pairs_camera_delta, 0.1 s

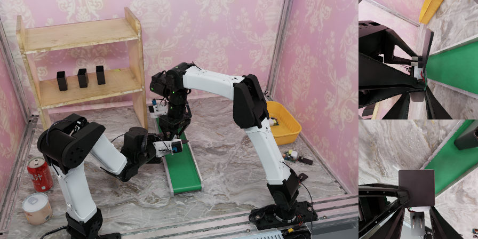R -22 62 1144, -12 86 50, 64 -32 70, 48. L -59 73 1148, 45 -30 84, 20 95 23, 28. Camera 852, 0 -81 -58

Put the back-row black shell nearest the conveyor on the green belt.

R: position x=+0 y=+0 z=+1 rotation rx=+0.5 ry=+0.0 rz=+0.5 grip=+13 | L: position x=+0 y=+0 z=+0 rotation rx=+0.0 ry=+0.0 rz=-0.1 grip=-6
